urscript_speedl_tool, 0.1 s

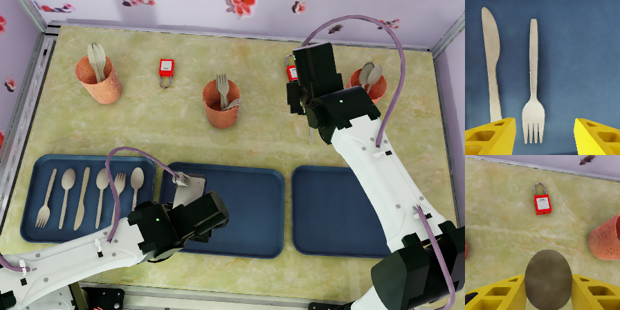R 171 672 391, 10 78 62, 99 -14 3, 31. L -76 799 148, 12 93 35, 99 -8 -14, 43. Camera 879, 1 94 34, 100 -1 0

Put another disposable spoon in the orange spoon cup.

speedl(in_tool([0.093, 0.104, 0.005, -0.07, 0.38, -0.04]), a=5) # right
rq_move(255) # right
speedl(in_tool([-0.002, 0.003, 0.000, -0.02, 0.00, -0.01]), a=5) # left
rq_move(140) # left
